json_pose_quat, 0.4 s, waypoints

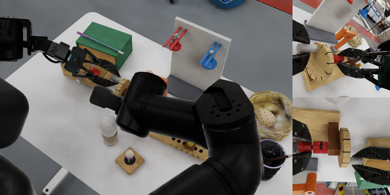R 506 42 99, 57 36 -74, 76 11 64, 19. L 521 160 112, 38 -81 -45, -86 -12 -50, 19. Camera 18 -325 967, 47 34 -81, 59 -81 0
{"right": {"position": [0.506, 0.042, 0.099], "rotation": [0.124, 0.575, 0.734, 0.340], "gripper": 0.019}, "left": {"position": [0.521, 0.160, 0.112], "rotation": [0.141, 0.552, -0.647, 0.507], "gripper": 0.019}}

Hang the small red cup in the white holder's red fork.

{"right": {"rotation": [0.123, 0.575, 0.734, 0.340], "gripper": 0.000}, "left": {"position": [0.522, 0.161, 0.108], "rotation": [0.139, 0.558, -0.646, 0.502], "gripper": 0.034}}
